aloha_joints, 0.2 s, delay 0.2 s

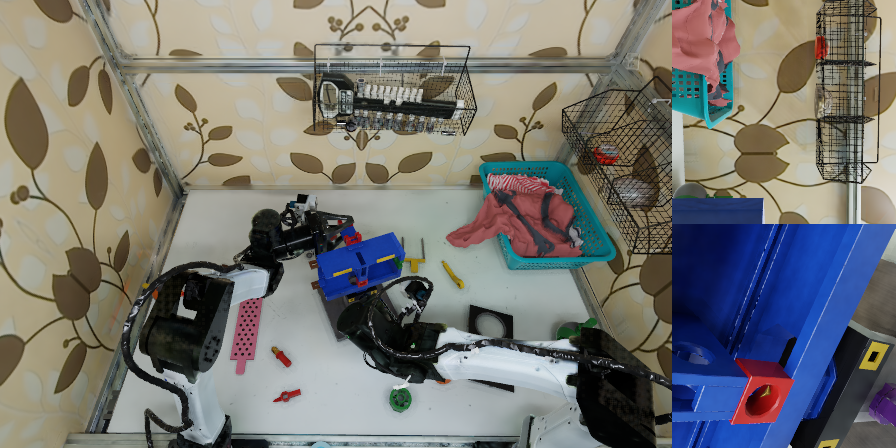R joints 66 91 58 -14 45 98, 272 5 158, 84 16 -51, -36 -54 -76, 5. L joints -16 107 56 51 53 -90, 418 43 228, 35 -94 1, -1 1 100, 27. Camera -120 54 893, 63 2 -78, 1 -100 -2
[-0.273, 1.862, 0.976, 0.887, 0.928, -1.579, 0.29, 1.148, 1.591, 1.009, -0.239, 0.790, 1.718, 0.06]

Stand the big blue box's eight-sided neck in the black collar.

[-0.274, 1.877, 0.969, 0.903, 0.922, -1.575, 0.00, 1.148, 1.591, 1.009, -0.239, 0.790, 1.718, 0.06]
